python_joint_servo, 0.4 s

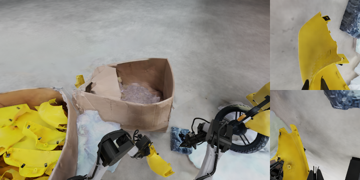R joints -26 149 87 -57 -31 -3, 321 -318 193, -13 65 -75, -55 -68 -49, 3. L joints -48 126 49 13 8 -62, 249 -47 208, 20 -42 -88, 17 -87 46, 14. Camera -41 24 1194, 67 4 -74, 6 -100 0
right.servo_j([-0.446, 2.596, 1.521, -0.993, -0.547, -0.050])
right.gripper.move(0.003)
left.servo_j([-0.836, 2.201, 0.862, 0.229, 0.140, -1.089])
left.gripper.move(0.014)

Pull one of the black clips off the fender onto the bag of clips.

right.servo_j([-0.394, 2.713, 1.715, -0.896, -0.344, 0.145])
right.gripper.move(0.000)
left.gripper.move(0.000)
